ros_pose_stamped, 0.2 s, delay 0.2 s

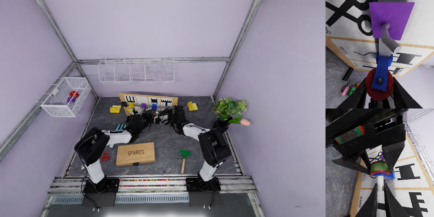R 419 -44 176, 59 75 -28, 49 -6 87, 13. L 426 -1 172, 84 -51 -16, 17 -2 99, 48. Camera -120 -66 886, 63 0 -77, -1 -100 -1
right_pose: {position: {x: 0.4190, y: -0.0436, z: 0.1757}, orientation: {x: 0.420, y: 0.682, z: 0.595, w: 0.068}}
right_gripper: {position: 0.0130}
left_pose: {position: {x: 0.4262, y: -0.0015, z: 0.1722}, orientation: {x: 0.649, y: 0.395, z: 0.298, w: 0.578}}
left_gripper: {position: 0.0477}

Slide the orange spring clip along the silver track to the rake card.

right_pose: {position: {x: 0.4176, y: -0.0431, z: 0.1756}, orientation: {x: 0.420, y: 0.682, z: 0.595, w: 0.068}}
right_gripper: {position: 0.0400}
left_pose: {position: {x: 0.4268, y: -0.0019, z: 0.1721}, orientation: {x: 0.648, y: 0.394, z: 0.298, w: 0.580}}
left_gripper: {position: 0.0679}
